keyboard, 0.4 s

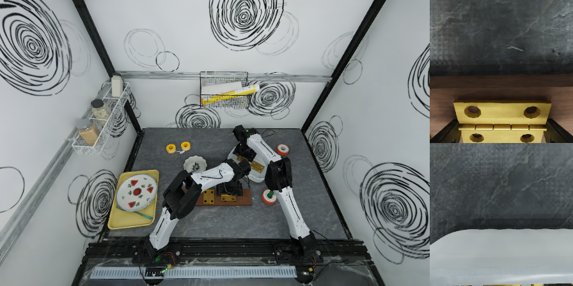R 196 875 617, 11 98 15, 84 -1 -54, 77. L 85 855 375, 0 100 -1, 100 0 1, 77. Camera 900, 2 77 64, 100 -2 0

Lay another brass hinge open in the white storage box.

R> d1 r1 x5 L> x3
